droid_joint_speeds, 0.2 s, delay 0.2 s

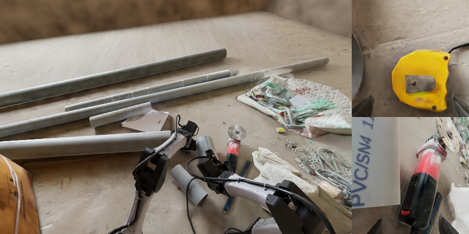R joints 35 84 35 -13 51 8, 310 -193 92, 70 -46 -55, -4 -80 60, 61. L joints -33 134 109 -46 -11 -25, 466 -9 46, 38 -1 -92, -10 -99 -3, 88. Camera -65 41 861, 70 -1 -72, -6 -100 -4

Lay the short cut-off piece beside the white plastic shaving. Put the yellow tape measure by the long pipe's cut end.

[-0.03, -0.37, 0.22, -0.52, -0.03, -0.03, 0.00, -0.01, -0.13, 0.25, -0.31, 0.00, -0.01, 0.03]
